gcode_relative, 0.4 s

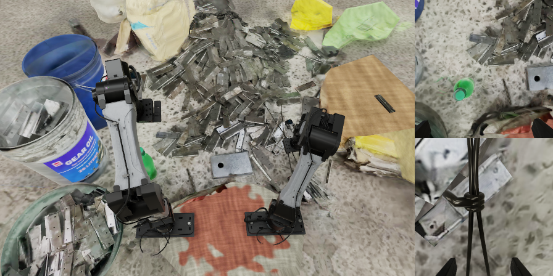R 359 -362 63, 26 -8 -96, 13 -98 12, 52. L 276 249 435, 44 0 -90, 2 -100 1, 95. Camera -193 44 1030, 54 0 -84, -2 -100 -1

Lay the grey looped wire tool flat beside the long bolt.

T1 G91 G1 X-0.2 Y-0.1 Z-11.0 A0.0 B0.0 C0.0 S52.4
